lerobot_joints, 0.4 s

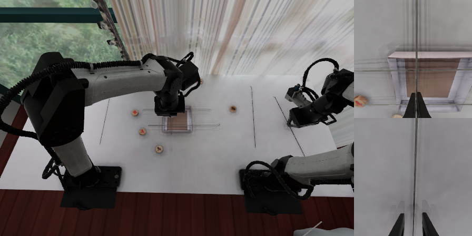R joints -31 88 48 -48 0 -44, 210 -435 27, 3 -1 -100, 22 -97 1, 24. L joints -50 111 80 -59 0 -52, 229 39 45, -1 0 -100, 4 -100 0, 2. Camera -38 2 614, 41 2 -91, 2 -100 -1
{"right_j1.pos": -31.0, "right_j2.pos": 88.0, "right_j3.pos": 48.0, "right_j4.pos": -48.3, "right_j5.pos": -0.2, "right_j6.pos": -43.9, "right_grip.pos": 25, "left_j1.pos": -49.7, "left_j2.pos": 111.2, "left_j3.pos": 79.9, "left_j4.pos": -59.1, "left_j5.pos": 0.2, "left_j6.pos": -52.0, "left_grip.pos": 2}

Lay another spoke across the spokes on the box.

{"right_j1.pos": -31.3, "right_j2.pos": 91.5, "right_j3.pos": 47.1, "right_j4.pos": -45.8, "right_j5.pos": 0.4, "right_j6.pos": -43.6, "right_grip.pos": 25, "left_j1.pos": -50.6, "left_j2.pos": 111.3, "left_j3.pos": 79.2, "left_j4.pos": -57.5, "left_j5.pos": -0.3, "left_j6.pos": -52.4, "left_grip.pos": 0}
